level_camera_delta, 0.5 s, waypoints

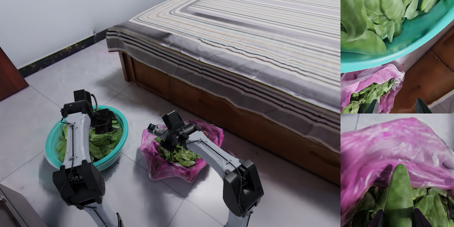R -29 718 458, -38 85 38, 42 -21 88, 36. L -257 635 499, 36 82 45, -9 -44 89, 44. Camera 890, 0 75 67, 100 0 0

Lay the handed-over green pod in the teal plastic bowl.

R452443518536474504498 L552487485510531487501
